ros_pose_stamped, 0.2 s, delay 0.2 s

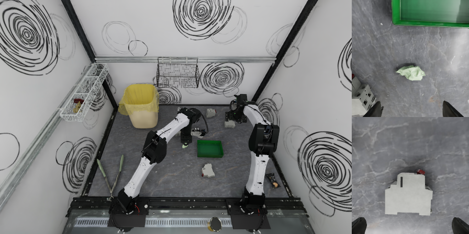R 523 -346 83, 34 -2 -94, -8 -100 0, 93. L 364 0 77, -1 0 -100, -100 0 1, 65. Camera -130 64 888, 65 0 -76, 0 -100 0
right_pose: {position: {x: 0.5231, y: -0.3456, z: 0.0829}, orientation: {x: 0.984, y: -0.039, z: 0.172, w: 0.004}}
right_gripper: {position: 0.0930}
left_pose: {position: {x: 0.3637, y: 0.0003, z: 0.0774}, orientation: {x: 0.707, y: -0.707, z: -0.005, w: 0.002}}
left_gripper: {position: 0.0647}

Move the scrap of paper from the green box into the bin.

right_pose: {position: {x: 0.5234, y: -0.3460, z: 0.0830}, orientation: {x: 0.984, y: -0.039, z: 0.173, w: 0.005}}
right_gripper: {position: 0.0932}
left_pose: {position: {x: 0.3720, y: -0.0076, z: 0.0590}, orientation: {x: 0.707, y: -0.707, z: 0.018, w: 0.000}}
left_gripper: {position: 0.0644}
